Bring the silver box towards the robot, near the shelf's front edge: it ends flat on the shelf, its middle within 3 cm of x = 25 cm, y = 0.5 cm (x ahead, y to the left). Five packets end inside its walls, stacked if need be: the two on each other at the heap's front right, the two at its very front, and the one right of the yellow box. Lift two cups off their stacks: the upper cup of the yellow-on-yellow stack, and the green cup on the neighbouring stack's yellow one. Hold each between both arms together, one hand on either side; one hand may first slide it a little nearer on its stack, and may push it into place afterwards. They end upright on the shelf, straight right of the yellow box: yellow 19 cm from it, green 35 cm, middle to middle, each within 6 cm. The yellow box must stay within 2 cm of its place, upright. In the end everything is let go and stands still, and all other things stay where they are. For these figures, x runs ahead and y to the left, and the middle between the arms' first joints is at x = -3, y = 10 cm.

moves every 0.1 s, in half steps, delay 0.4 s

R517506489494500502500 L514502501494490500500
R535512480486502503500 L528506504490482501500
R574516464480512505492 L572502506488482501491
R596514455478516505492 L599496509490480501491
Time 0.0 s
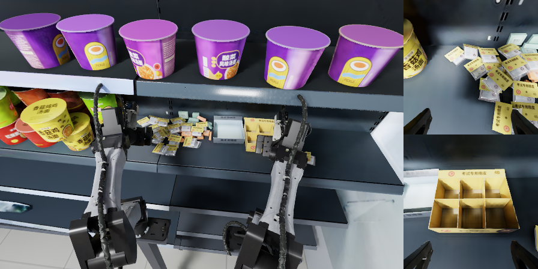C545 R564640382507558581600501491093 L442639394508557582600500491093

R613512448478522503489 L623490513492484502488
R615514448478524501493 L627486519494482502493
R612514464480524495491 L628488527496482500489
R613508478483524487494 L630486535498482498492
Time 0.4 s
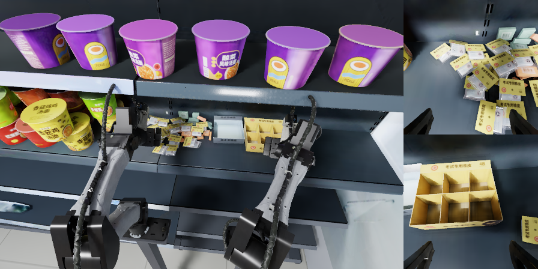C545 R574642379513564576598502482088 L454642394510562578599500487087

R583520508485514489500 L634488541506478494500
R558530533486504495500 L639484545512474491500
R528526535490498499500 L637490545514472493500
R510514532496496500500 L637498545510474497500
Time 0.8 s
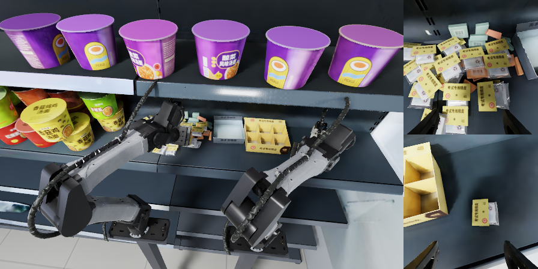C545 R595647371525573563593501463076 L482643395513569571598502480073

R495502512500498500500 L625502545508478498500
R486498501502500504500 L614508542506482500500
R488500497 L584526541494488500500
R488500497 L562542543484494499500
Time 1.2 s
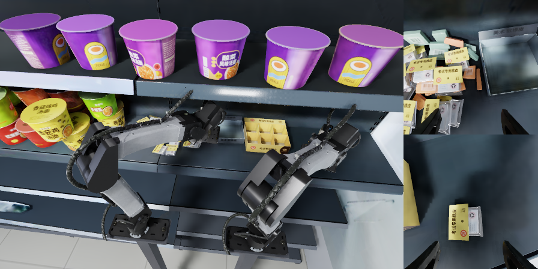C545 R603654374526579556592498460075 L507645399510569571599502484071

R488502497 L524538539484494501500
R488502497 L502530532488494501500
R488504497 L493510518496496502500
R488504497 L497496510502498502500
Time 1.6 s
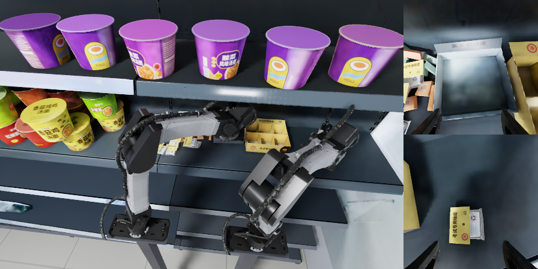C545 R603654375526578556592498460075 L529648405509569571599500487071

R488504497 L500494508
R488504497 L500496508
R488502497 L500496508
R488502499 L500496508
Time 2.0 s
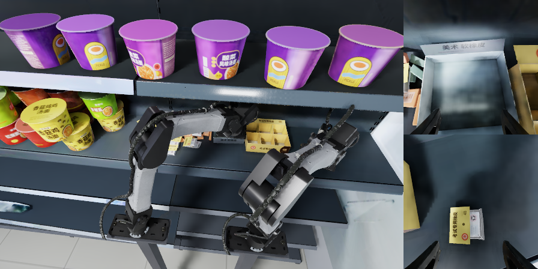C545 R603654375526578556592498460075 L530652409507573568599500489071

R490502499 L500494508
R490504499 L500496508
R490504499 L500496506
R490504499 L498496506
R490504501 L498496506
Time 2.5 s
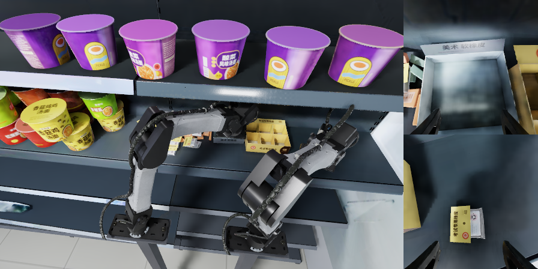C545 R603654374526578556592498460075 L530652409507573568599500489071

R490504501 L498496506
R492504500 L498496506
R492504500 L498496506
R492504500 L500496506
R494504500 L498498506
R494502500 L498500506
R494502500 L496504504
R494502500 L496504504
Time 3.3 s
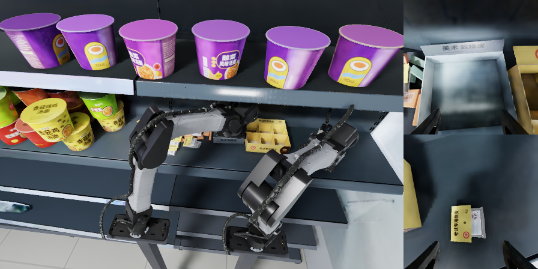C545 R603654374526578556592499460075 L530652409508573568599500489071

R494502500 L496504504
R494502500 L496504504
R494502500 L496504504
R496502500 L496504504
R496502500 L498504502
R496502500 L498504502
R496502500
